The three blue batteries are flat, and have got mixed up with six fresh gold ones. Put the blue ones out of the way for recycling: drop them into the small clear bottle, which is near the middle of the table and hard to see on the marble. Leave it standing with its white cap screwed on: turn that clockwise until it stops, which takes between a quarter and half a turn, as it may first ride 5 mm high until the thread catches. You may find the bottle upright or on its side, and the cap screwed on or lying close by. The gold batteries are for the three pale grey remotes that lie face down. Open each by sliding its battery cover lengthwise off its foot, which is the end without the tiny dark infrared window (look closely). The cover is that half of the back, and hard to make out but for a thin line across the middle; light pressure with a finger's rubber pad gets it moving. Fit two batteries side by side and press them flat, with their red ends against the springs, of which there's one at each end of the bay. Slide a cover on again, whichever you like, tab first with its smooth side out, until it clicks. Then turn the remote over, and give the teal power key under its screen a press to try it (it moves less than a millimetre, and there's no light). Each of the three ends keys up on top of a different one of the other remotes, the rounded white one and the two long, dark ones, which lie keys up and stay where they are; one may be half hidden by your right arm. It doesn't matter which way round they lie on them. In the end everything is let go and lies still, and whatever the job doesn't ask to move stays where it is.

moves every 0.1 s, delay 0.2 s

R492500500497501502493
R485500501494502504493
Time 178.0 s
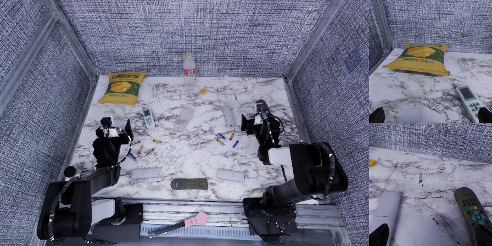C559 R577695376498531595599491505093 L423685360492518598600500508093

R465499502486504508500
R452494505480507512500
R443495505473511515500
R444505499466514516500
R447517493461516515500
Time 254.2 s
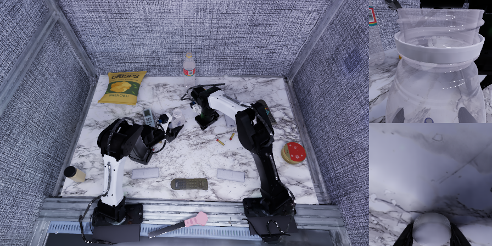C559 R523718372502600501580498561039 L490705371577508564564501423053

R507418484503478502490
R513426472503467501490
R514436468503460501490
R516453466503455501490
R516466464503452500490
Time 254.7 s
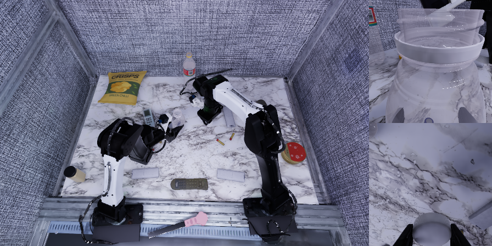C559 R525697369500600503567498574039 L490705371577508564564501423053

R514472464503450500490
R511471466504449501490
R509470469506449501490 L501490500
R509470469506449501490 L501481500
R510471469506449501490 L516473490499501499490
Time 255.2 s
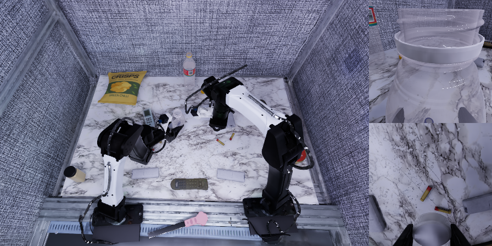C559 R533686354498600504512496599039 L490705371577508564564501423053

R511473468506449501490 L531466480
R513474467506449500490 L550467471503503498490
R513474465505449499490 L558472467505503498490
R513474466505449499490 L557479468505501497490
R514476466505450498490 L553481470504498497490
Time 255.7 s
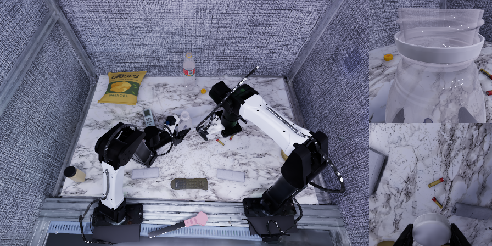C559 R537678342494599508454490588039 L504701361580513558559499419053

R512480470504458498490 L553478472505497496490
R509484475503466498490 L553477474505497495490
R505489484501478498490 L546477483506496494490
R503493490500487499490 L538479490505496494490
R502494493500493499490 L521491499504495495490
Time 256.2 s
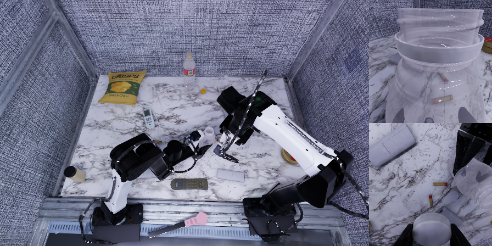C559 R540673333491599510420487558039 L527701342583514553554501416053

R501494494500495500490 L509498505502495495490
R501494494500497500490 L503501508503496495490
R501494494 L503496507504497493490
R501494495 L503498505504498494490
R500494496 L502502504503499495490
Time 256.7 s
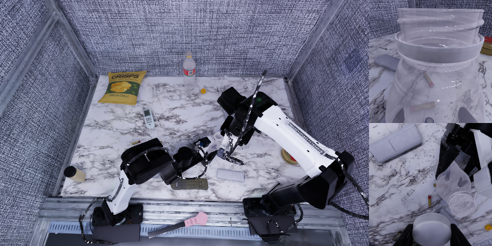C559 R541673332492599509417489554039 L532705341582513556556501417053

R500495498 L502502503502499497490
R499496500 L501501503
R498497501 L501501502
R498498502 L501502502
R499499502 L501502502
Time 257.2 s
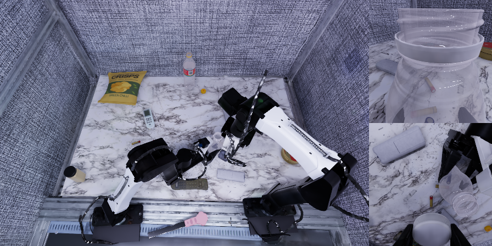C559 R541671331492599509416489553039 L532705341582508557557501418053

L501502502
L500502502
hold
hold
hold
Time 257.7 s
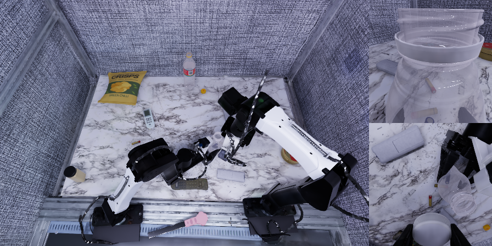C559 R541671331492599509416488553039 L533705342582508557557501418053

R495501505499500499490
R491502510
R484505517496500497490
R479510521494500495490
R477512522493500494490
R479513519493500493490
R487514511494501494490
